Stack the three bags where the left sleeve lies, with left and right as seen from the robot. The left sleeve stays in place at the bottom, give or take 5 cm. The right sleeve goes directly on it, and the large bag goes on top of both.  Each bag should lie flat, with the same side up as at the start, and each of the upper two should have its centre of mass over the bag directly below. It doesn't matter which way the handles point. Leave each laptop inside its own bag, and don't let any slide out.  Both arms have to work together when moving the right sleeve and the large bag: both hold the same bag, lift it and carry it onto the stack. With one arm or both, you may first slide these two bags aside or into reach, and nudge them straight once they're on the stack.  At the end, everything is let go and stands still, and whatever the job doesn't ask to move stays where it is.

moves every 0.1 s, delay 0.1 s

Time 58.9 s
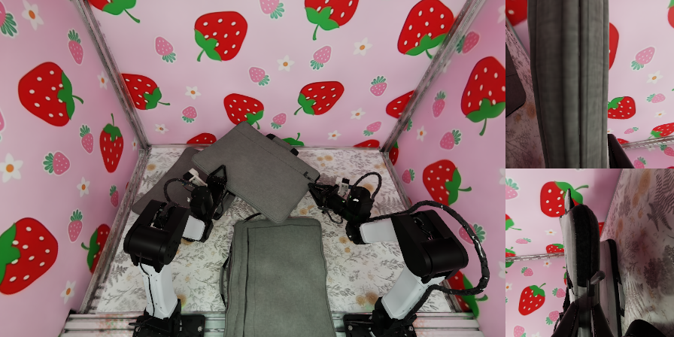C550 R552683387432514572507599488011 L473676399521496598519402492025

R454487515504487501490 L453508486497489497490
R453488515503487501490 L454512486496490497490
R453490514503487501490 L455515486495490496490
R454490514503487501490 L456516485494490496490
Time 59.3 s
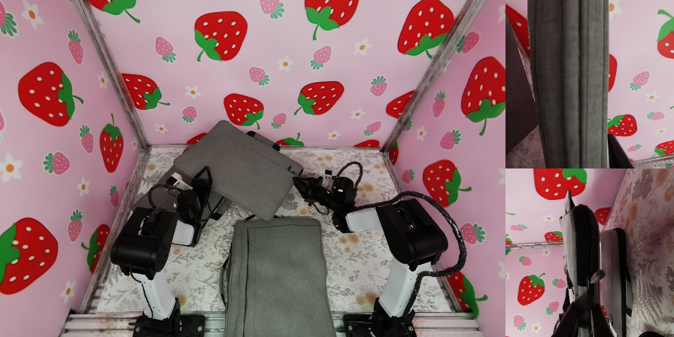C550 R538683393425512565507599490011 L459674395509496599521402494025

R453491513503487501490 L458519485494490496490
R453490513503487500490 L459521486493491495490
R453491513503487500490 L460523486493491495490
R453492512503487500490 L460526486492491494490
